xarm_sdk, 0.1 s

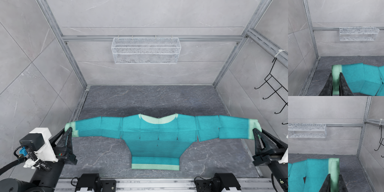R 117 -300 425, 100 3 -4, 3 -100 0, 11. L 120 304 425, 100 -1 -5, -1 -100 0, 11. Camera -47 64 799, 64 0 -77, 0 -100 0
right.set_servo_cartesian([116.7, -300.1, 424.9, -176.7, -87.8, -1.8])
right.set_gripper_position(103)
left.set_servo_cartesian([120.4, 303.6, 425.5, 177.5, -87.2, 2.2])
left.set_gripper_position(102)

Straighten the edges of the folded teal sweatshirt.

right.set_servo_cartesian([118.8, -301.9, 424.4, -182.9, -87.5, 3.9])
right.set_gripper_position(0)
left.set_servo_cartesian([121.2, 302.9, 424.0, 185.8, -87.0, -6.2])
left.set_gripper_position(0)
